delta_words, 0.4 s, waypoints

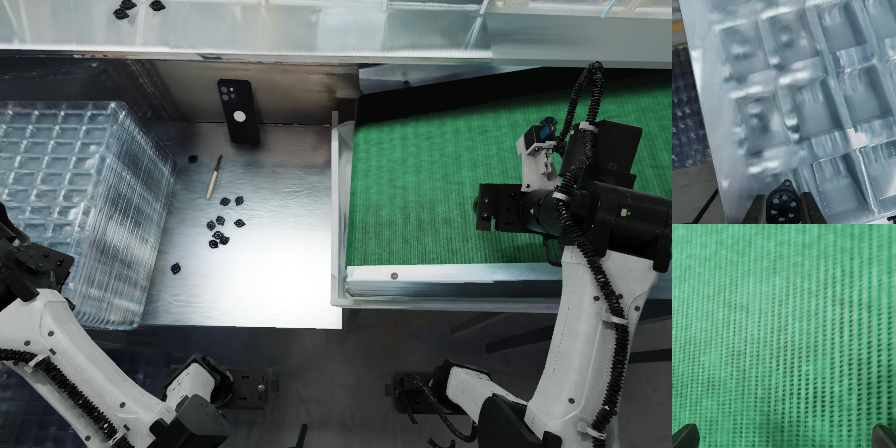R 278 532 262, 1 87 49, 100 1 -3, 94. L -451 558 137, -55 83 14, 26 1 97, 19. Camera 843, 1 92 40, 100 -1 0

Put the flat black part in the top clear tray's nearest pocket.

R right 0 L right 0 tipaway 0 open 13
